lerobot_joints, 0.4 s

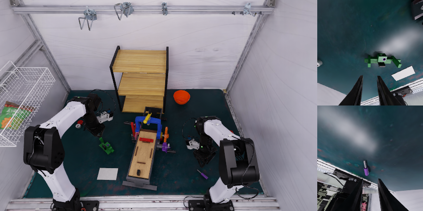R joints 5 93 59 -77 2 -33, 185 -294 61, -35 -6 -94, 58 -80 -16, 33. L joints -9 106 86 -70 1 31, 336 254 99, 0 -2 -100, -64 -77 2, 31. Camera -139 -67 873, 66 0 -75, -1 -100 0
{"right_j1.pos": 4.9, "right_j2.pos": 93.2, "right_j3.pos": 58.9, "right_j4.pos": -76.6, "right_j5.pos": 1.8, "right_j6.pos": -32.8, "right_grip.pos": 36, "left_j1.pos": -8.5, "left_j2.pos": 105.7, "left_j3.pos": 85.6, "left_j4.pos": -70.4, "left_j5.pos": 1.2, "left_j6.pos": 31.4, "left_grip.pos": 34}

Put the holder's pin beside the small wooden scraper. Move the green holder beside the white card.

{"right_j1.pos": 4.4, "right_j2.pos": 91.1, "right_j3.pos": 55.3, "right_j4.pos": -77.3, "right_j5.pos": 2.2, "right_j6.pos": -34.0, "right_grip.pos": 37, "left_j1.pos": -9.1, "left_j2.pos": 106.3, "left_j3.pos": 85.3, "left_j4.pos": -69.1, "left_j5.pos": -0.4, "left_j6.pos": 31.8, "left_grip.pos": 34}
